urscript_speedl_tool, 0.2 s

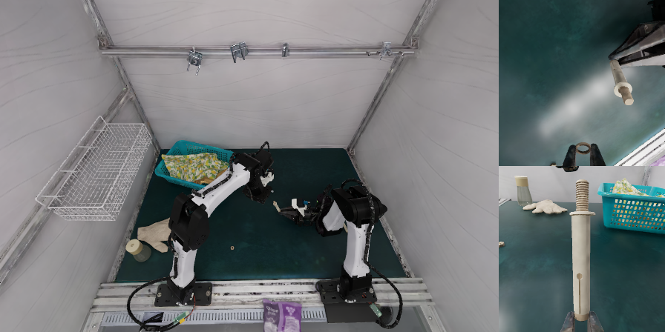R 150 825 432, -98 10 14, 14 -5 99, 10. L 55 721 427, 28 96 1, 82 -23 -53, 11. Camera 882, 0 76 65, 100 -1 0

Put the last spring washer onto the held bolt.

speedl(in_tool([0.000, 0.000, 0.000, 0.00, 0.00, 0.00]), a=5) # right
rq_move(255) # right
speedl(in_tool([0.052, 0.042, 0.026, -0.09, 0.06, 0.02]), a=5) # left
rq_move(255) # left
